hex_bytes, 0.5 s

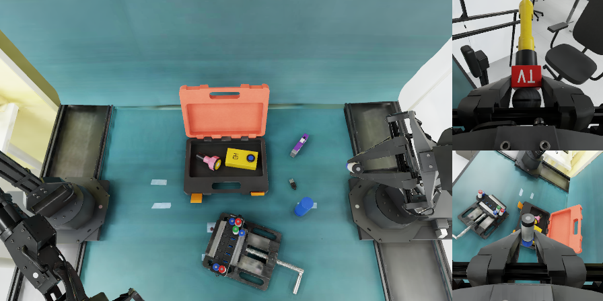R 218 463 183, -83 56 8, -21 -43 88, 15. L -158 584 -134, 65 34 -68, -66 -19 -73, 40. Camera 873, -2 91 42, 100 2 0

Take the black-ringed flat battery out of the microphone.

800800800800800800FFF4FB9457899775BE6B3FFF
